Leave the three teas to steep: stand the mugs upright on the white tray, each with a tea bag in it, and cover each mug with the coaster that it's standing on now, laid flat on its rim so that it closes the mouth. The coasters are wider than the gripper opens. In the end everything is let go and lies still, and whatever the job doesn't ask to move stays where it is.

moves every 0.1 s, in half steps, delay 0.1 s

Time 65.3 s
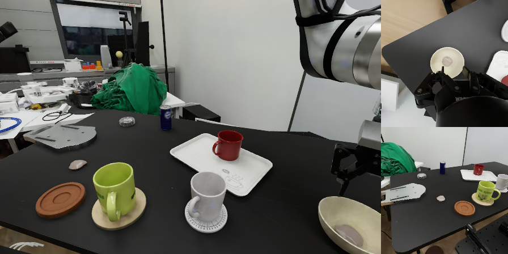C526 R586572317500600500421500561062e491441288

R528536502500504500500
R528532502
R527530504
R527530504500504500500
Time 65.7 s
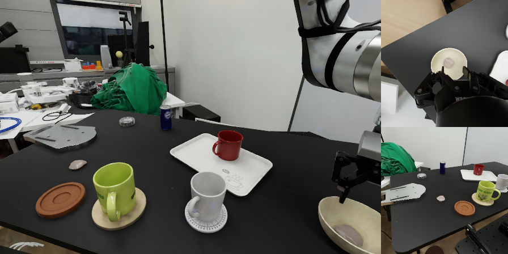C526 R587575316500600500422500562062e493444288

R526528508
R524524509
R523520511
R521516512
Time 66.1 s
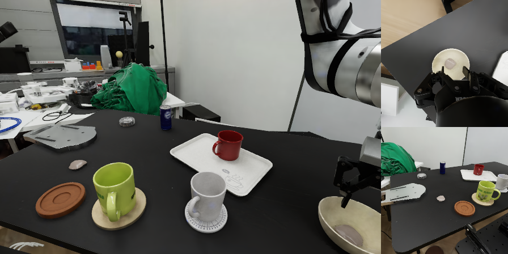C526 R588577315500600500422500563062e494445288

R519514512
R516514512
R510510510
R504506507
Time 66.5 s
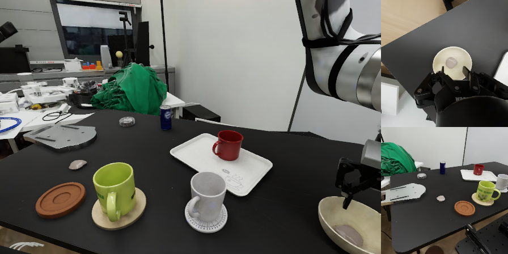C526 R590579316500600500422500563062e495447289

R501500504
R499496501
R494494500
R493496499
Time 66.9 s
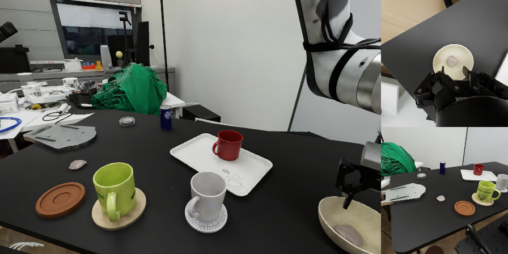C526 R591580317501600500422500563062e496449289

R493496499
R494496497
R496496499
R496496499
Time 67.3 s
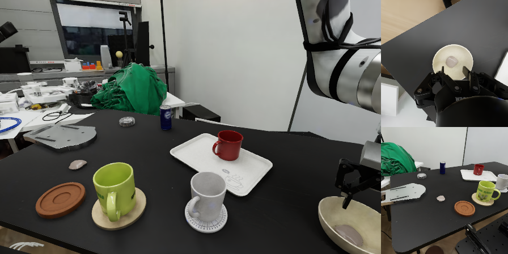C526 R591580317500600500423500563062e496449289

R497496497
R497496497
R497496497
R497496497
R497496497
R497498497
R497498497
R497500497
R496500499
R497500497
hold
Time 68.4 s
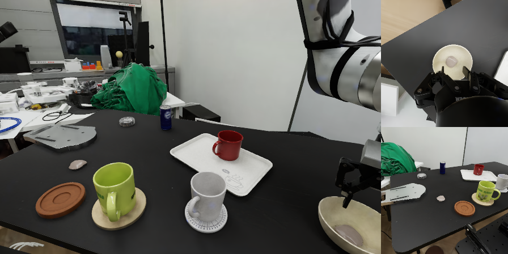C526 R591579317500600500423500563062e496448289

hold
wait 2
R496518501
R490536504
R492556503
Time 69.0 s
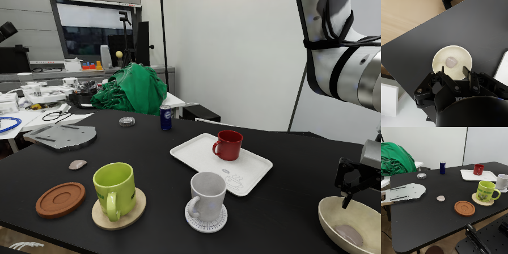C526 R590580316499600500423499563062e496448289

R499566504
R509560503
R516558504
R517552505
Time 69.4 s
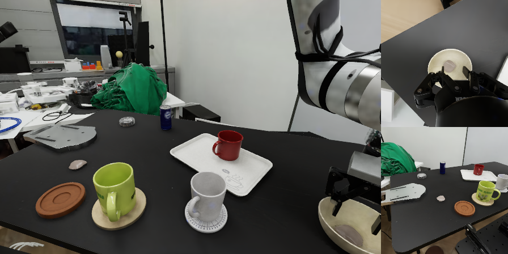C526 R587586316498600499422499563062e496450290

R521546507
R523542508
R524538509
R524536509
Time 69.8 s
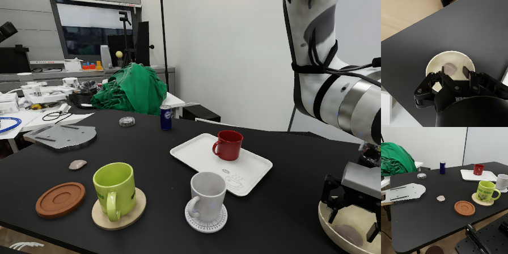C526 R586590316498600498422499563062e498452290

R526534511503500494500
R526534511503500494500
R526532511
R524530509
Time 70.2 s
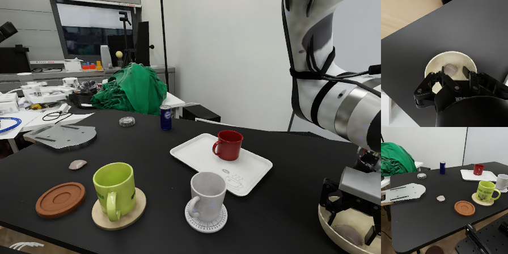C526 R586592316498600498422500563062e498454291

R524526509
R524524509
R524522509
R524520509
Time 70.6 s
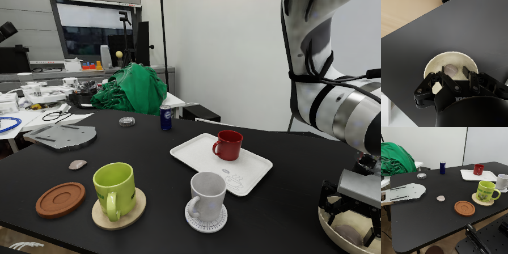C526 R586594316498600498422500563062e499455291

R524520509
R524520509
R520520508
R516516507
R509508505
